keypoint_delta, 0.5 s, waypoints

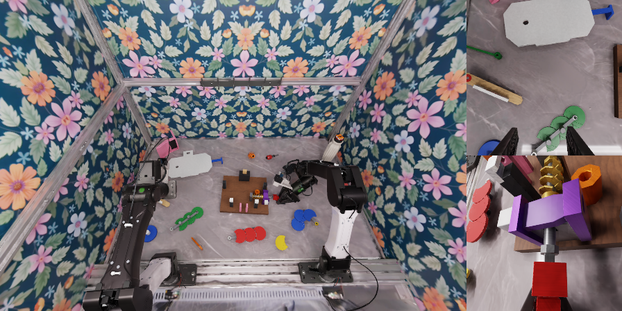R 221 847 415, -73 61 -31, 4 49 87, 15. L -258 671 386, -2 82 57, 100 0 2, 45. Camera 883, 0 77 64, 100 0 0

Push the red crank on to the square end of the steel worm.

R489499501497503515495488489 L500500500504500500495500500
